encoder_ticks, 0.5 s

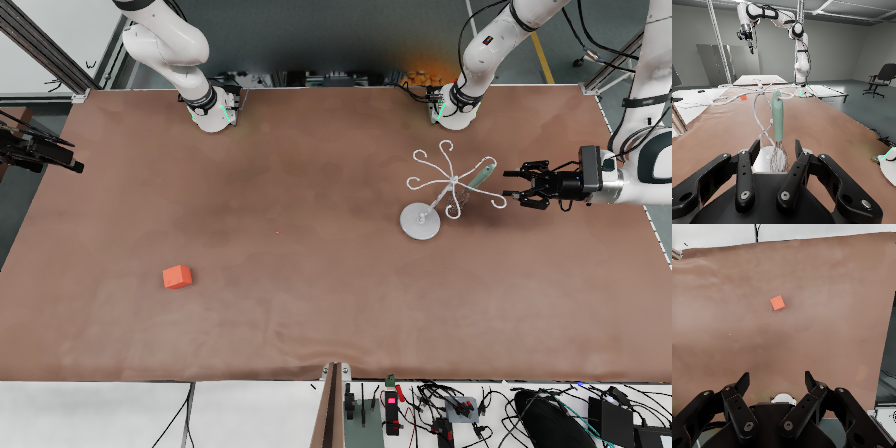R joints -3 2 -2 -87 2 82 -2, 531 -557 463, -10 3 -99, -4 -100 -3, 90. L joints 45 19 -22 -114 -45 81 139, 464 501 270, -23 -92 -33, -97 25 0, 61. Camera 823 30 933, -34 -2 -94, 0 100 -1
2014,2068,2025,1058,2069,2986,2022,90,2554,2263,1793,749,1537,2973,3632,61

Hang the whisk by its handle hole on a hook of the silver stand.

2014,2068,2025,1058,2069,2986,2022,90,2561,2264,1783,750,1538,2975,3627,62
